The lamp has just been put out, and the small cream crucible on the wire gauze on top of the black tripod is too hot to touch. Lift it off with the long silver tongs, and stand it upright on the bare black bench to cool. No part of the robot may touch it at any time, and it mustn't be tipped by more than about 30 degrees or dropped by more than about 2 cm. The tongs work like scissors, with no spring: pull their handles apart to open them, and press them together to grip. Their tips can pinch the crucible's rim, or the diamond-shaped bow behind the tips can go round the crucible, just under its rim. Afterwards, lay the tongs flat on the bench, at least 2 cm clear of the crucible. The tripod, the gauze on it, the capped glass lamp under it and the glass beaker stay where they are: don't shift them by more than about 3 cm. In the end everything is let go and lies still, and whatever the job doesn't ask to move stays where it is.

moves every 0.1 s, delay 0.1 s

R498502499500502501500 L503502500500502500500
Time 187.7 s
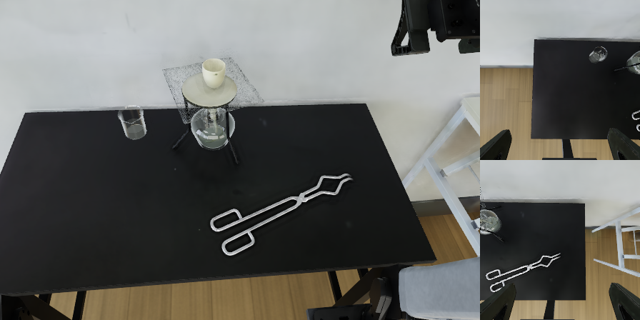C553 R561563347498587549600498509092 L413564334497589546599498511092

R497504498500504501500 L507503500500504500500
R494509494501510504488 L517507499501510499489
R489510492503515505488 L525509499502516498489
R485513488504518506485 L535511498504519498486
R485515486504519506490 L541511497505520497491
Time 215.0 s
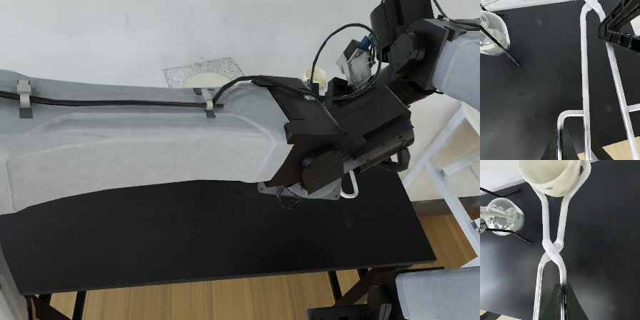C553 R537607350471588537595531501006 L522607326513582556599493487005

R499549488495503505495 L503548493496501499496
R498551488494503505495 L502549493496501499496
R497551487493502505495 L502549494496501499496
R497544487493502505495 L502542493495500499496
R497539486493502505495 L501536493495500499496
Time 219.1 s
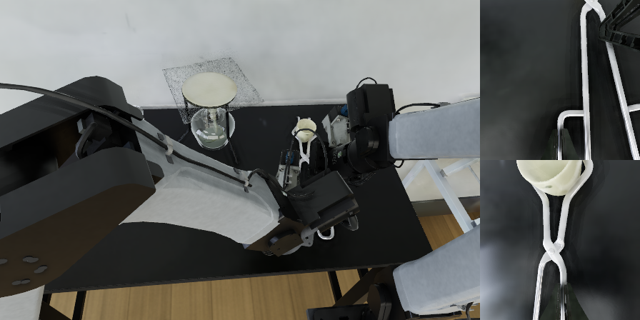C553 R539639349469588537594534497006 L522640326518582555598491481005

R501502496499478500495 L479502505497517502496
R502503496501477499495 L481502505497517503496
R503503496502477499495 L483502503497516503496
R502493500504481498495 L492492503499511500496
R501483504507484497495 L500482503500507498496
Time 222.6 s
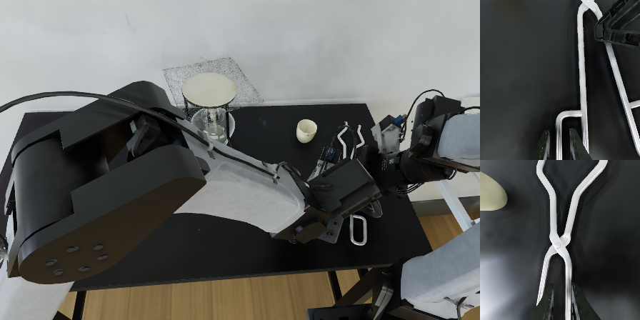C553 R559637347468586540590541484018 L538641328530582549591491459020

R512444501505492491515 L503429501502502496516
R515445493503492492515 L499417502503502494516
R523450486503492492538 L487422500502502495537
R529455483503492492531 L476432498501502496530
R525471485503490492540 L478452500501502498540
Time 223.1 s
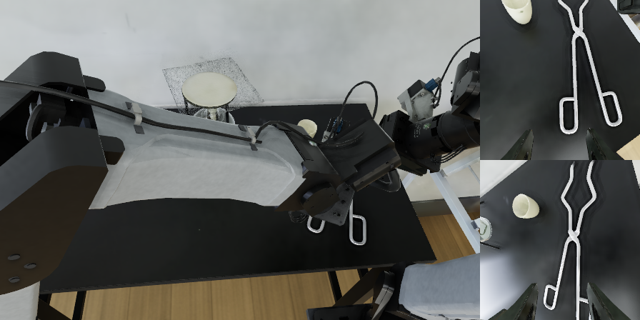C553 R563615344468586539589541482056 L534620327529583548591492459058

R518484491504489492528 L484469501501502498528
R510494492504488492514 L489484499501503500513
R508497492502489493500 L489490498500503501500
R509496492502490493500 L487490498
R510495493502491493500 L485489498
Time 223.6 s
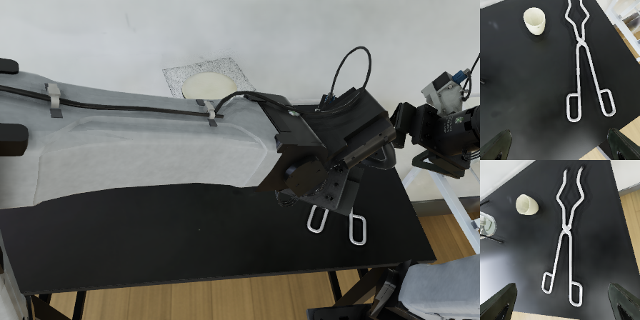C553 R567609341468586539590541483090 L530611327530582548591491459092

R509496493502491493500 L485491497
R507498494502491493500 L488493497
R506499495502491493500 L491495498
R505499496502491494500 L492496498
R504499496502492494500 L492496498
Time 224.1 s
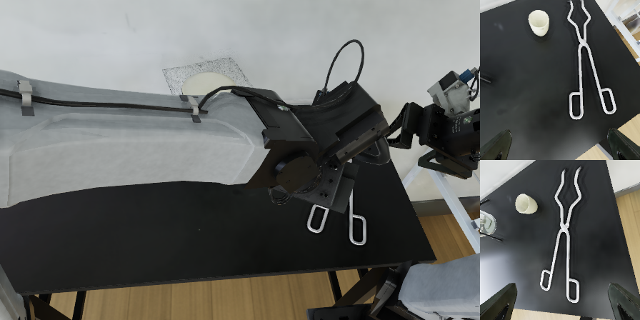C553 R569608340468586539590541484090 L528610327530582549591491459092

R504500496502492494500 L492496498
R504500496501492493500 L492496498
R504500496501492493500 L492496498
R505500496501492493500 L495496499
R505500496501492493500 L497497499
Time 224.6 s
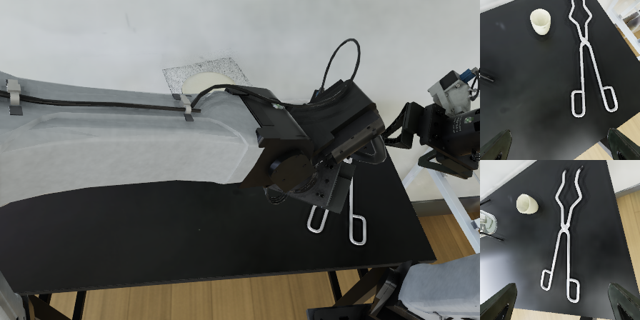C553 R569608340467586540590541484090 L526609327530582548590491458092

R505500496501492493500
R504501496501492493500
R504501496501492493500
R505501497501493494500
R505501496501493494500
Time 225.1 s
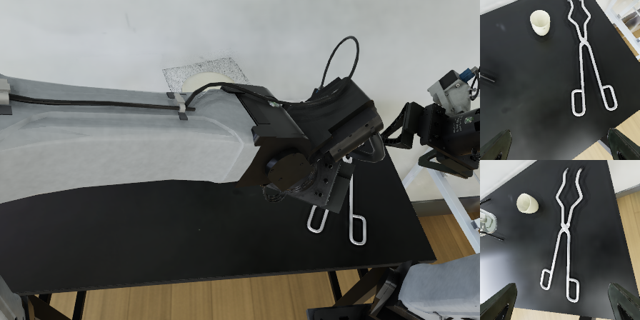C553 R569608340467586540590541485090 L526609327531582548590491457092

R505501497501493494500
R504501497501493494500
R504501497501494494500
R504501497501494494500
R504501497501494494500
R504501497501494494500
R504501497501494494500
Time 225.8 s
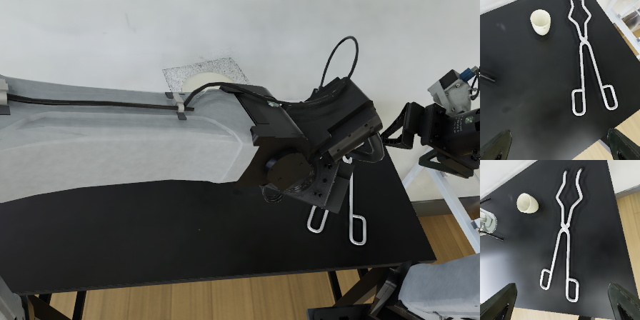C553 R569608340468586540590541486090 L525609326531582548590491457092

R504501497501494495500
R503501497501495496500
R502500498501497497500
R502500499500498498500
hold
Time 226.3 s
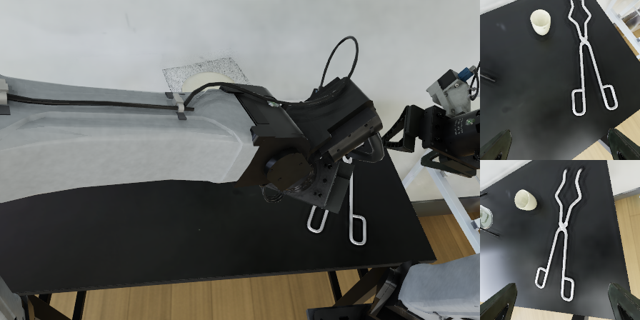C553 R570608339469587539592538490090 L525609326531582548590491457092

hold
hold
hold
hold
hold
hold
